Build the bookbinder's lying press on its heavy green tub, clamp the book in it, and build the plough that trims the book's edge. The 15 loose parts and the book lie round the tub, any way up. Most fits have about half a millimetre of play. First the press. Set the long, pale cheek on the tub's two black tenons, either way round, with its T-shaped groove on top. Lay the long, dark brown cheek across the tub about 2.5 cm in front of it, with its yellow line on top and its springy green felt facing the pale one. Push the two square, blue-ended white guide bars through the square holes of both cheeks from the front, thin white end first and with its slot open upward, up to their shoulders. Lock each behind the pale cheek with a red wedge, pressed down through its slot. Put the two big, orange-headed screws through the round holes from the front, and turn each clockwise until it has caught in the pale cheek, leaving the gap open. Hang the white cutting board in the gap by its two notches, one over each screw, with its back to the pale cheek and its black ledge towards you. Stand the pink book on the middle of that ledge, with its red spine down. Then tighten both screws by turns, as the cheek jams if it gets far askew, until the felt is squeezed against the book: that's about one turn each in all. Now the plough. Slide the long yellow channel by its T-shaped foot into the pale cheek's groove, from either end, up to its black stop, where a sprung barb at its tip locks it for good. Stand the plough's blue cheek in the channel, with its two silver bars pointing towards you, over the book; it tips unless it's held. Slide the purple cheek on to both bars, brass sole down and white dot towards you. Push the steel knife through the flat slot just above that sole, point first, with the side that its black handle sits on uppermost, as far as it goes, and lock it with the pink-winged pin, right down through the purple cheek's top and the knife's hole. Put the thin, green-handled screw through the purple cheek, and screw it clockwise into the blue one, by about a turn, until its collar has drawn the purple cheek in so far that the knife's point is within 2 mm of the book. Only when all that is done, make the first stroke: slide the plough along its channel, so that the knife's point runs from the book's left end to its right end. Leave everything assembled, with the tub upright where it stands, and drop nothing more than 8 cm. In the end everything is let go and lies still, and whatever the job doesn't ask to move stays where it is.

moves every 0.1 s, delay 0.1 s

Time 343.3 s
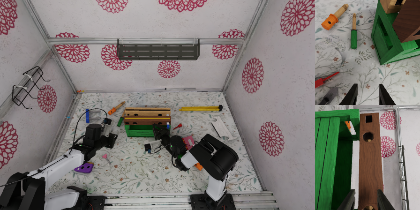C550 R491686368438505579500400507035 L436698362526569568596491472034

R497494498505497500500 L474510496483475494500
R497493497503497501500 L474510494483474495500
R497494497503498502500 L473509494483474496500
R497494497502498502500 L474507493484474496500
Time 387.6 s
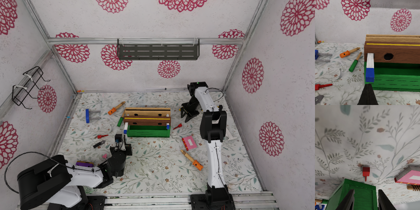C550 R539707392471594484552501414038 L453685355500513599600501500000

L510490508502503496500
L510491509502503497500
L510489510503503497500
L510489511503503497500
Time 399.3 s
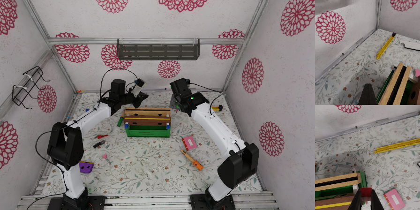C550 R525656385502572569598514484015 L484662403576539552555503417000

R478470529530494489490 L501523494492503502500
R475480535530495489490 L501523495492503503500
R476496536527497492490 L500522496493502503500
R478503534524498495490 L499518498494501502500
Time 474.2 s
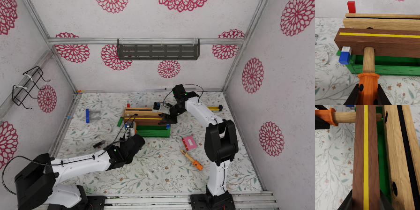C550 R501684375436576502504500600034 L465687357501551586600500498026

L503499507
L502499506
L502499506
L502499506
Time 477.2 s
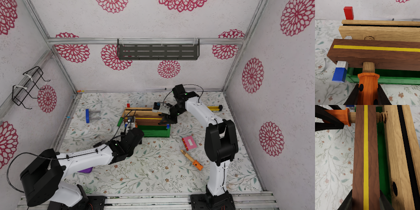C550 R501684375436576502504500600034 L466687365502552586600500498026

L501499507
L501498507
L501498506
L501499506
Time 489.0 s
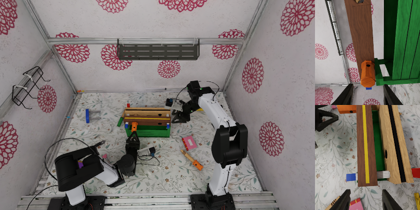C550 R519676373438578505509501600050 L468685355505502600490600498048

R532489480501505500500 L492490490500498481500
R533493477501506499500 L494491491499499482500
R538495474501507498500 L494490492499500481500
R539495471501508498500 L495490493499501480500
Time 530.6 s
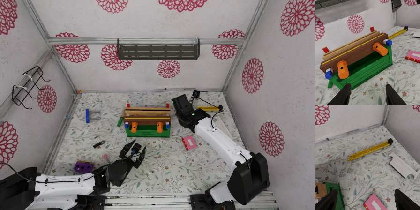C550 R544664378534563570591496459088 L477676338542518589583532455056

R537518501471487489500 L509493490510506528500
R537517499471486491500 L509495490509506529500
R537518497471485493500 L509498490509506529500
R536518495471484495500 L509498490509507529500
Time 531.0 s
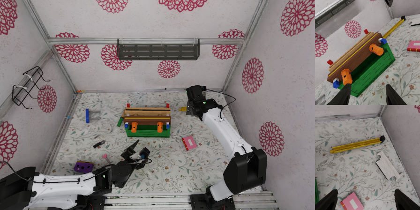C550 R558666380535575557593479471088 L481673335542520588569557454056

R536518494470484497500 L509498490510507530500
R536519493471483500500 L509496490510507529500
R535520492471482503500 L510494490510507529500
R534523491472481506500 L510494490510507528500
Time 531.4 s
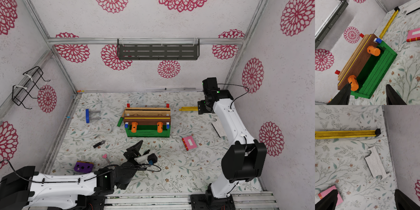C550 R572668381531585542595471488088 L484671333543522588548576457056

R531524491472481508500 L509494490511507528500
R527530495473480511500 L509494490511507528500
R524535498474480513500 L509493491511507528500
R511530496480485511500 L506495493507505521500
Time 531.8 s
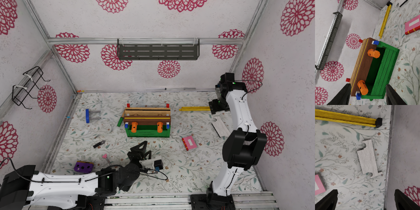C550 R586672383521594526597477508088 L488669330543524587525590464056

R506533498483487510500 L505496493506505518500
R504534501485489510500 L505497493506505517500
R507538510486489510500 L507495493507505518500
R506533506488493509500 L506496494505504513500
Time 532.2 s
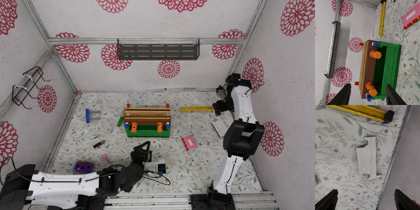C550 R592680386511598516596486522088 L490667329543525587507595470056

R508537502488496508500 L506495494505504514500
R506537501489496507500 L506494493506505515500
R507538505491497507500 L508493493506505516500
R502545504491498506500 L510492492507506518500
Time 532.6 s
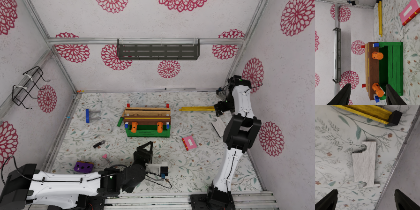C550 R596690391505599510596492528088 L492665328543525587493597475056

R497545501491499506500 L510492493508506519500
R493537500492500505500 L508494493507505518500
R493528497493500504500 L509493493508506519500
R493521494493501504500 L511491493509507521500
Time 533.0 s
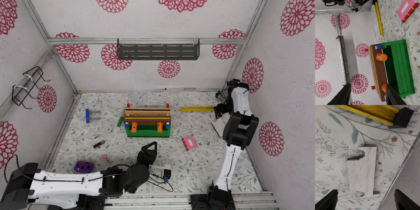C550 R598699393503600506595496529088 L495663327544525586477596483056

R494516493494501504500 L509493494507505517500
R493515492494501504500 L508493494507505516500
R493515492494501504500 L508495495506505515500
R494515491494501503500 L508494495506505515500
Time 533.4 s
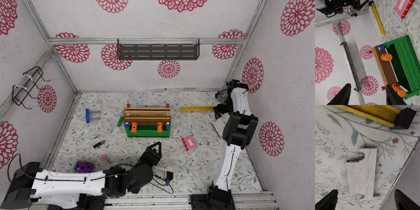C550 R598700394502600506595496529088 L498661327544526586462592492056

R494514491494501503500 L509494495505505513500
R495511492495501502500 L508494495505505513500
R497505495497501502500 L508496496503504510500
R498501497 L508497498502504508500
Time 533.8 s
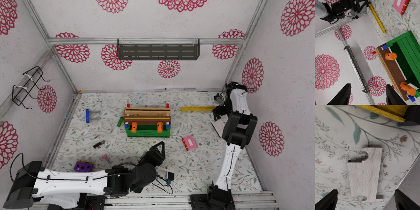C550 R597704392500600502596499530088 L501659327544526586451587499056

R498499499 L507498498500504506500
L505499497499503504500
L504500496499503503500
L503501496499503502500
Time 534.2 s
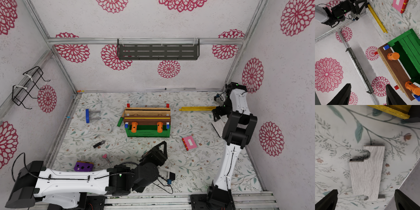C550 R596704391499600500596501529088 L502658327544526586447585502056

L503502496498503502500
L503502496498502501500
L502501497
L502500497
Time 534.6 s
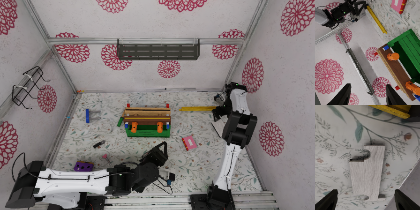C550 R596704391499600500596501528088 L502658326545527585445584502056

hold
R500498501
R501498501
hold
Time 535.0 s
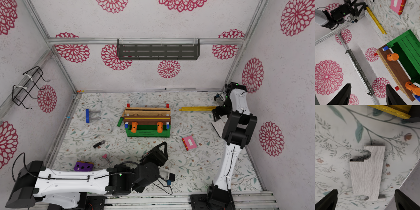C550 R596704391499600500596501529088 L503658326545528585445583501056

hold
hold
hold
hold
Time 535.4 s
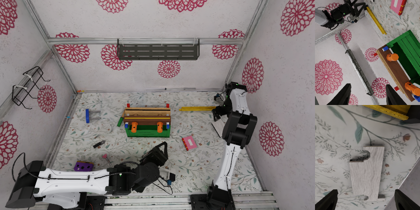C550 R596704392499600501596500529088 L503658326545528585446584501056

R501511503501500500500
R502521506503500500500
R502529505
R501530503
R502524505502500499500
R502519505
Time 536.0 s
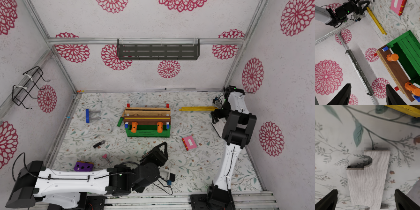C550 R596711391499600501596501529088 L503658326545528585445584501056

R502516503
R501517500
R501513500500500500500
R501512500
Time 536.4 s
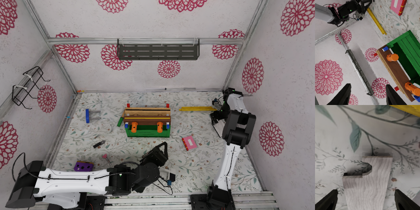C550 R596715392499600502596500529088 L503658326545528585445584501056

R500513499
R500512498
R500512497499500500500
R501510498
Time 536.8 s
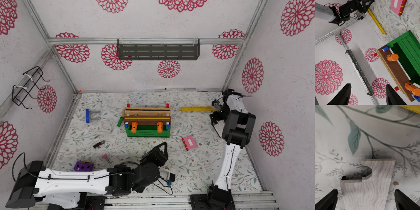C550 R596717392499600502596500529088 L503658326545528585445584501056

R501510498
R500509497
R500508497
R500507497
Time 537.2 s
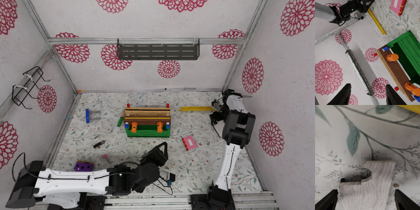C550 R596718392499600502596500529088 L503658326545528585445584501056

R500506497
R500505497
R501503499
hold
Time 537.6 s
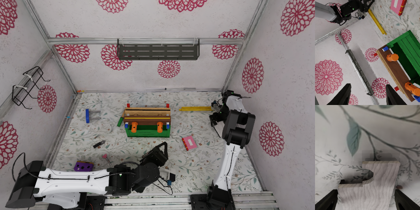C550 R596719392499600501596501529088 L503658326545528585445584501056

hold
hold
hold
R501500500499500500460
R500500500499500500460
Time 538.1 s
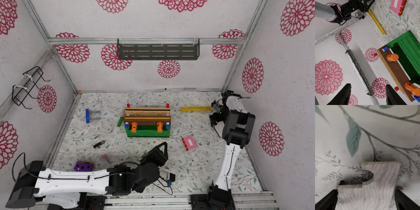C550 R596720392499600501596501529081 L503658326545528585445584501056

R500499500500500500460
R501499500500500500460
R501499500500500500460
hold
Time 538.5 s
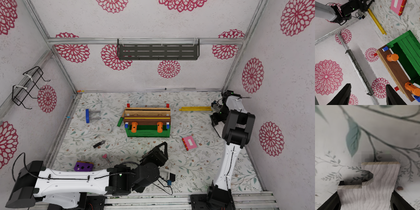C550 R596720392499600501596501529073 L503658326545528585446584501056

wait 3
R498484499500501501490 L500500500500500500478
R496470498500503501490 L500500500500500500478
R496467498501503501490 L500500500500501500489
R485465499502506503490
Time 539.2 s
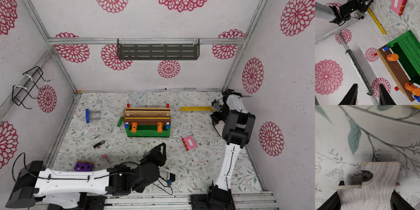C550 R596717392499600501596501528073 L503658326545528585446584501035

R474463499502508505490
R475464501503508505490
R467460501504511506490
R463458497504514507490
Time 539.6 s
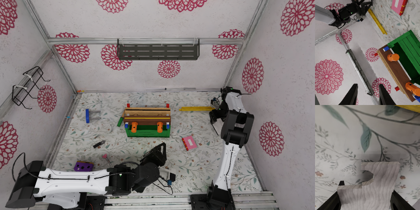C550 R591713392495600499597505523073 L503658326545528585446584501035

R463459495504516507490
R459458494504517508490
R457461491502519509490
R460466490501519508490
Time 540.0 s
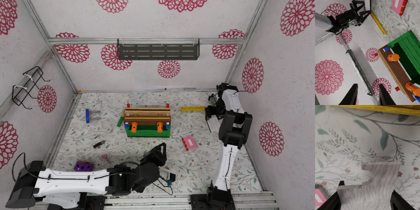C550 R580704392489599502599510510073 L503658326545528585446584502035

R459467489500519509490
R458466487500520510490
R462467488500519509490
R460466486500519510490
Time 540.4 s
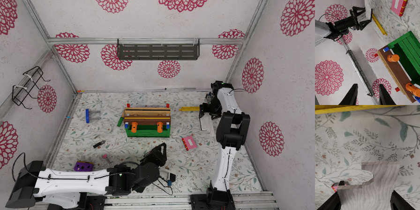C550 R569698389483598502598517493073 L503658326546528584446584502035

R459466485499520510490
R462469484499518510490
R461468483498519510490
R461468481497520511490
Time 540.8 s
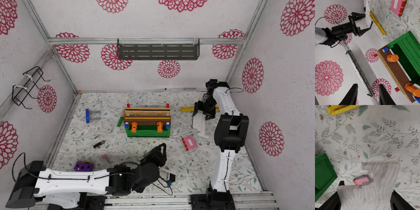C550 R557692386476597503594524477073 L503658326546528584445584502035

R465470482497518510490
R463470480496518510490
R462470478495519511490
R466473478495517510490
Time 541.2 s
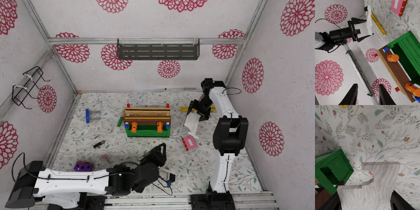C550 R547686382469595503587530461073 L503658326546528584446584502035

R465471476494517510490
R465470475493518511490
R469473476494516510490
R471474475493516509490
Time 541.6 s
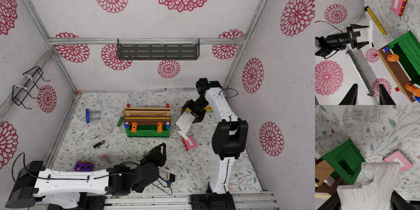C550 R537681377462592501577533446073 L503658326546528584446584502035

R474476476493515508490
R475477477493514508490
R480480480495511507490
R484482482496510506490
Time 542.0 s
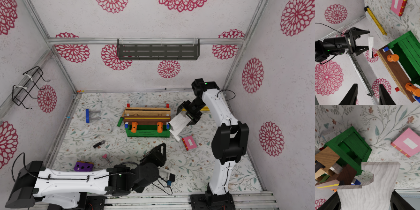C550 R529677371457590499568532434073 L503658326546528584446584502035

R486483483496508505490
R487484484497507505490
R488484485498506504490
R489485485498505504490
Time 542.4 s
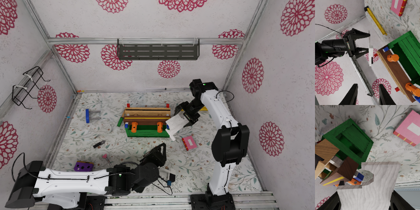C550 R526675368454589498562530427073 L503658326546528584446584502035

R490484486499505504490
R490487489499505504490
R490490491500505505490
R492491493501504504490
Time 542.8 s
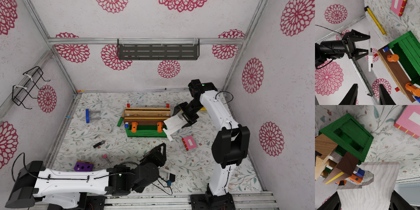C550 R524674367452588497558529424073 L503658326546528584446584502035

R494490495502502504490
R495488496503501503490
R496488496504501503490
R496488496504501503490
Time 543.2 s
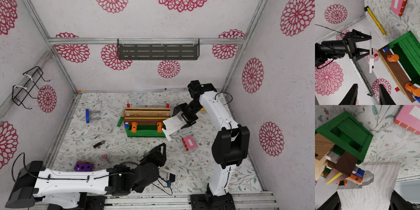C550 R523674366451587496556528422073 L503658326546528584446584502035

R496488496504500503490
R496489497503500502490
R497494498
R498499499
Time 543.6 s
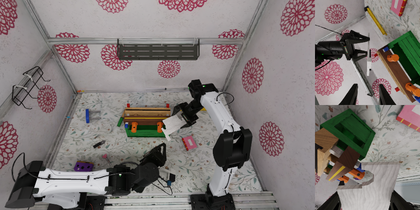C550 R522671365450586499555531422073 L503658326546528584446584502035

hold
hold
hold
hold
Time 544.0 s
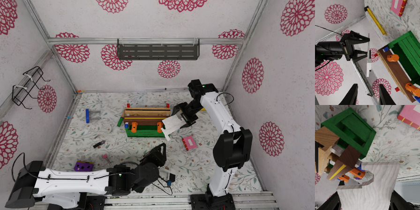C550 R522671365449586499555531422073 L503658326546528584446584502035

L509500512502500499495
L516500521504500498495
L517502522504500498500
L518506521
L517505518
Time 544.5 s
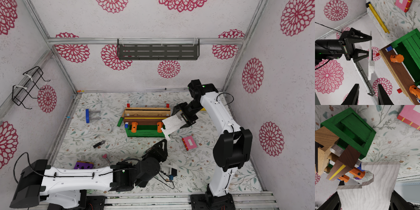C550 R522671365449586499555531422073 L505658331545525586447585503030

L514503514
L514504513500501500500
L514502512
L513501512
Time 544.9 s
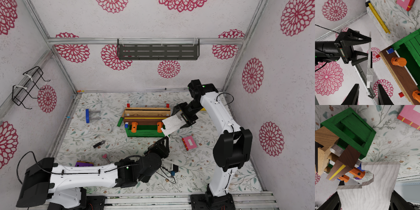C550 R522671365449586499555531422073 L507660335545525586446584504030

L512500511
L512499510
L512499508
L511501505500501500500
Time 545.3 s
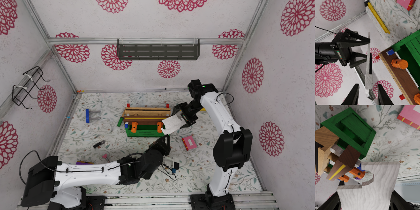C550 R522671365449586499555531422073 L508662338545525586446584503030

L511504501
L510505500499501501500
L510503500
L509501501
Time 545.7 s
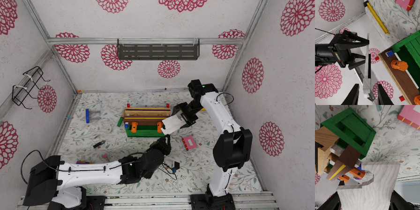C550 R522671365449586499555531422073 L508663339544526586445584503030

L508501501
L507502501
L507503501
L506502500
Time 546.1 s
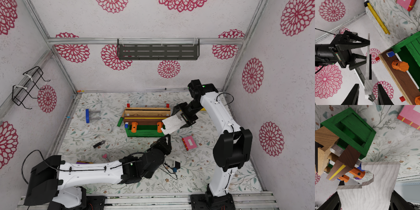C550 R522671365449586499555531422073 L509662339544526586446584503030

L504502500
L502501500
hold
hold
